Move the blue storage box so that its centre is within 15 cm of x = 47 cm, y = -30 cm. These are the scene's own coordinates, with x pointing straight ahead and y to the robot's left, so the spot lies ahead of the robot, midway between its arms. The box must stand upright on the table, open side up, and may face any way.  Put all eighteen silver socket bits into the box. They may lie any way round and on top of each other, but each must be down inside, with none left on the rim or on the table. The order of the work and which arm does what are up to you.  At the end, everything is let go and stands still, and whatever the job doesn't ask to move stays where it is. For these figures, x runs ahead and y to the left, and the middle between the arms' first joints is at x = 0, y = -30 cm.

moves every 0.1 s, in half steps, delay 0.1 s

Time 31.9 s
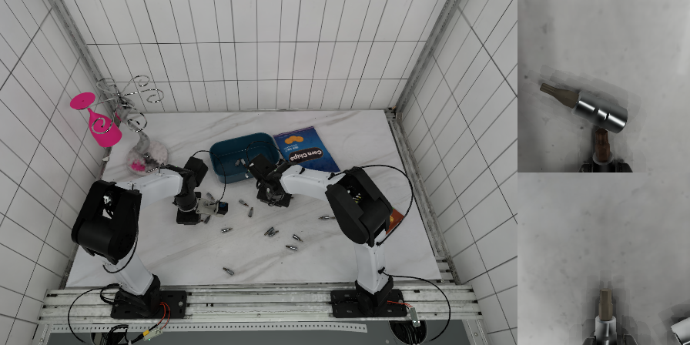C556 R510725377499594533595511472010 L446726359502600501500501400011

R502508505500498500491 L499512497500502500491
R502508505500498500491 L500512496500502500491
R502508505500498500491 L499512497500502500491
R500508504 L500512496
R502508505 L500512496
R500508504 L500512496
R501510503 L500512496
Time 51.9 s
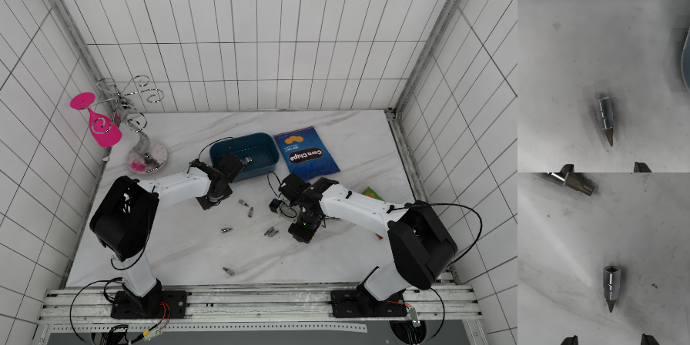C556 R531717340492600502557503582035 L460719376477589540583495556033

R487550511512512511500 L475530534521496495500
R487542511512510511500 L490518536522500493500
R485534512512506511500 L501510537523502492500
R488528510511504510500 L504508531521504495500
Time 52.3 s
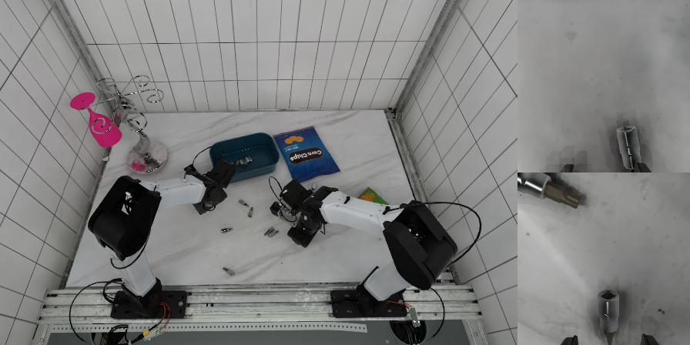C556 R530723340489599507560501580035 L456725378479586546581490557033

R493526505510504507500 L500508522516502495500
R495520504506502505495 L498504517513502498500
R496516503504502505495 L497506510505502498500
R496510503503502504467 L497506505503502499468
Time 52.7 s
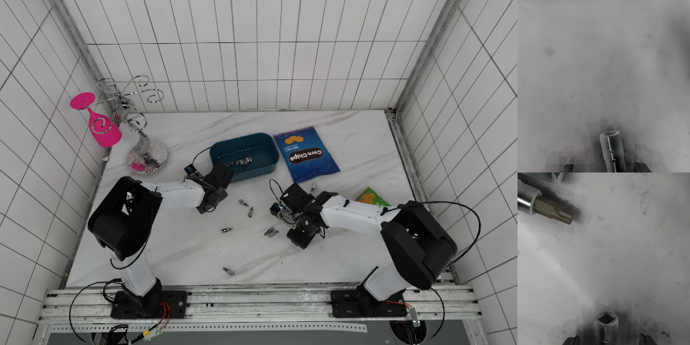C556 R529725341487599510561500580031 L457725381480583553582484556033

R497510501501502503470 L498506504500502500468
R501510498500502500487 L498504504498502499486
R501510498500502500491 L499504502498502499492
R502510496500502500491 L499504502498500499492
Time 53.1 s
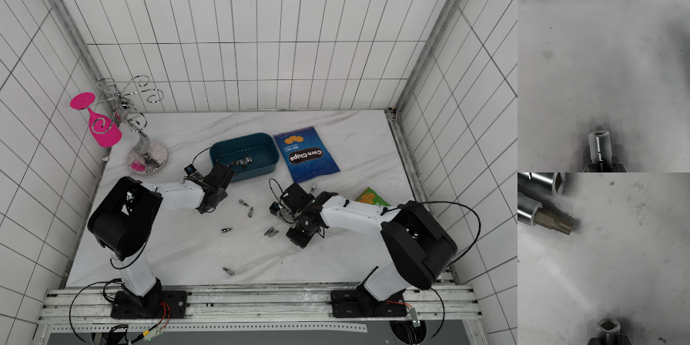C556 R529725342486598510561500580010 L456726381480582553582484555009

R502510496500502500491 L499504502498500499492
R502510496
R502510496
R502510496 L499504502
R502510496
R503510495
R503510495
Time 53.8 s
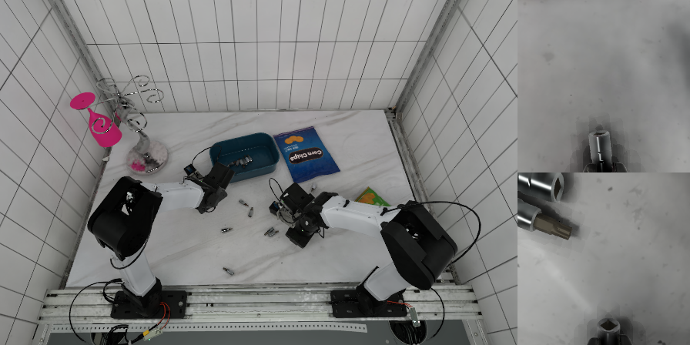C556 R528725342485598511561500579010 L456726381480582553581483556009

R504510493
R504510493
R505510494
R505510494
R506510492 L502502496
R505510494 L502502496
R503484499500502500491 L502502496
R500458504503504504491
R494430524503510504491
R484402548504518505491
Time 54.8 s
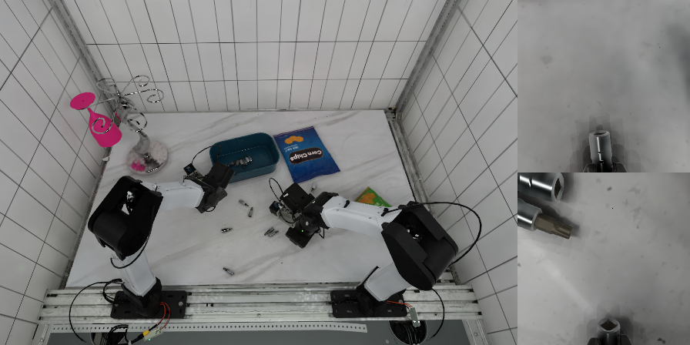C556 R528723342485598511562500578010 L456726382480582553581483556009

R468390583505524507491
R468396599503528506491
R467422609500530504491
R464440612496530503491
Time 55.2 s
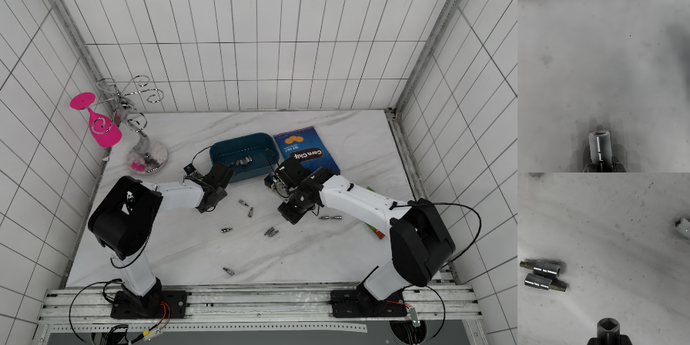C556 R520705359480596520571500570010 L456726382480582553581483556009

R457454620498530504491
R453460627499530506491
R453472631501530507491
R452482635501530507491
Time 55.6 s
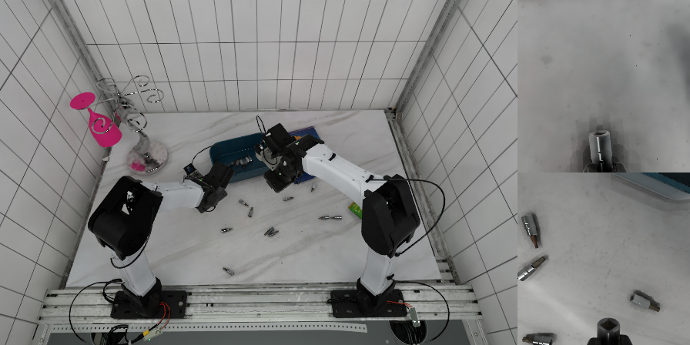C556 R510697380479595525580502560010 L456726382480582553581483556009

R452502635500530509491
R450518634500530509491
R453546627500530509491
R454564622501530512491
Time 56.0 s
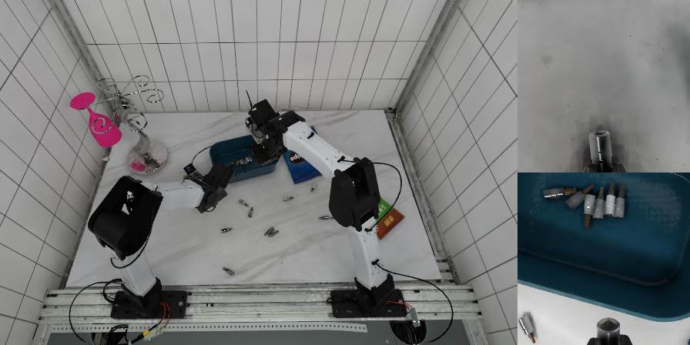C556 R499699403477592530587506548010 L456726382480582553581483556009

R461588599501528512491
R467602584502528513491
R482596556502522510491
R487578545504518509491
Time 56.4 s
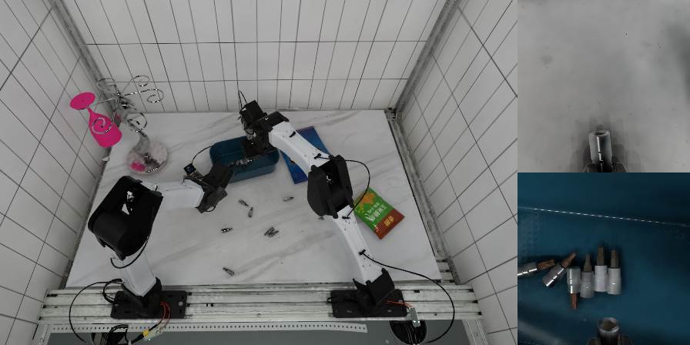C556 R493716414478593531592510537010 L456726382480582553581483556009

R492538537508512506515 L503472499500506500492
R499516529506508505515 L508446497500510500492
R502474522506510505522 L512410495494524503492
R509440514503512506510 L515374497493536505492
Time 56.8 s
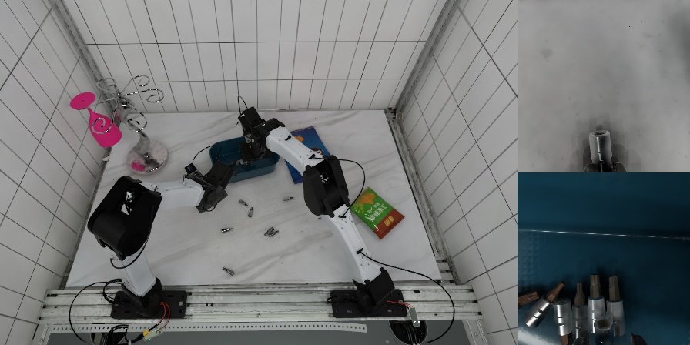C556 R491719417476591533593512534028 L457724379481586548584488553009

R528404494495526509505 L529348518491548509492
R547378475487540511500 L535348528486558513492
R583392437473554508500 L545386556483564516492
R607394409467564507500 L549428575479566518492
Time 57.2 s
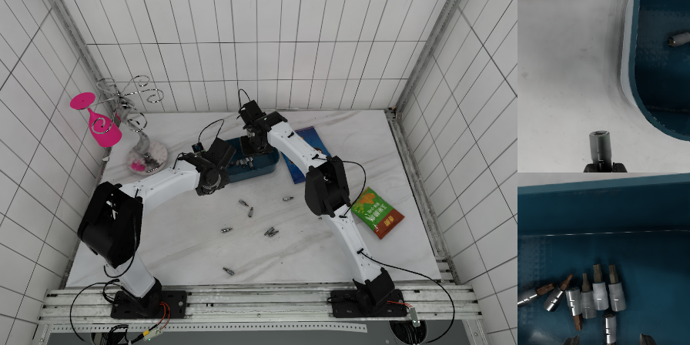C556 R495709414478593531597516519033 L465701385493588548595491530009

R620404392465568506500 L553492593478570520492
R620420387467570507500 L553528600479572518492
R618444388468572506500 L550550603485574512492
R616464387469574504500 L550556608491576509492
